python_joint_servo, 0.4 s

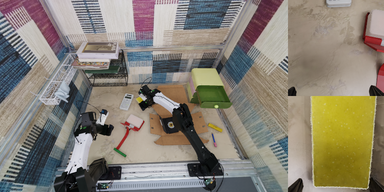R joints 36 150 136 -55 1 1, 478 33 24, 28 20 -94, 57 -82 0, 90. L joints 14 60 39 -38 18 28, 262 312 115, 53 -20 -82, -34 -94 1, 94. Camera -109 46 883, 63 0 -78, -3 -100 -3
right.servo_j([0.622, 2.610, 2.370, -0.963, 0.009, 0.011])
right.gripper.move(0.090)
left.servo_j([0.240, 1.039, 0.675, -0.666, 0.321, 0.491])
left.gripper.move(0.094)

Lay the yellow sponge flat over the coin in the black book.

right.servo_j([0.610, 2.687, 2.443, -0.921, -0.009, -0.004])
